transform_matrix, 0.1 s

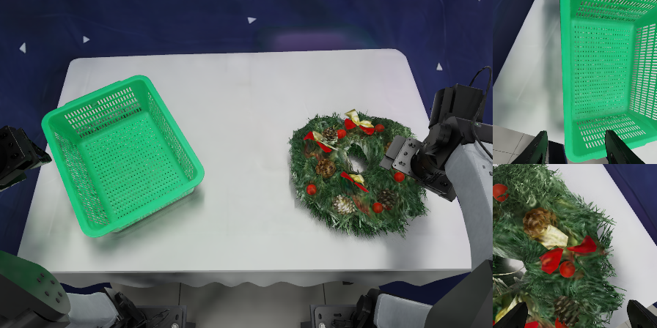R 278 -337 131, 24 -21 -95, -55 -83 4, 92. L 260 385 210, 34 -11 -93, 49 -83 28, 54. Camera -4 3 747, 44 0 -90, 0 -100 0
right matrix: 0.796 -0.554 0.244 0.278 -0.514 -0.832 -0.209 -0.337 0.319 0.041 -0.947 0.131; gripper: 0.092
left matrix: 0.806 0.487 0.337 0.260 0.549 -0.828 -0.114 0.385 0.224 0.277 -0.935 0.210; gripper: 0.054

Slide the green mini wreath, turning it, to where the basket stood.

right matrix: 0.796 -0.553 0.244 0.278 -0.514 -0.832 -0.208 -0.337 0.318 0.040 -0.947 0.131
left matrix: 0.809 0.484 0.334 0.259 0.541 -0.835 -0.100 0.388 0.230 0.262 -0.937 0.211
